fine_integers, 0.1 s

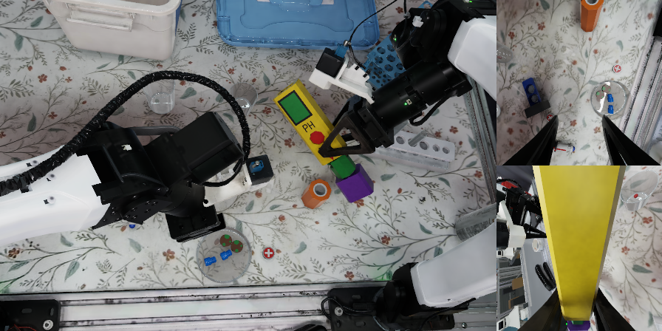R 236 -191 137, -25 66 -71, 71 -37 -60, 35. L 159 -12 92, 11 -36 -93, -97 -26 -1, 60. Camera -1 3 694, 34 -12 -93, -4 -99 11
23643,-19127,13721,-21137,-10524,-900,3496,15928,-1175,9158,22805,-17561,4554,5954

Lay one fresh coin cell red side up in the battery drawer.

23643,-19126,13722,-21136,-10524,-901,0,14189,-2365,8196,22757,-18706,3382,4946
